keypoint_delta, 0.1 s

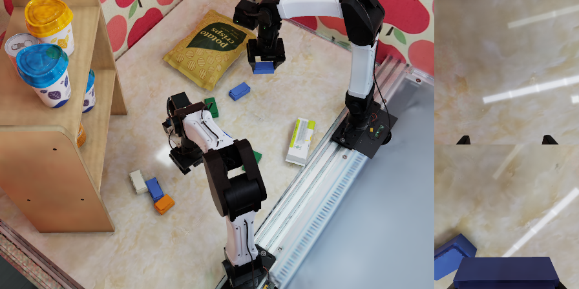R 149 1086 965, 0 100 -1, 100 0 6, 63. L -60 1106 627, -3 100 5, 78 0 62, 58. Camera 1170, 0 85 53, 100 -1 0

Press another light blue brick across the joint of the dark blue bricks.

R500500500513500500488499499 L470497468487499509490498531
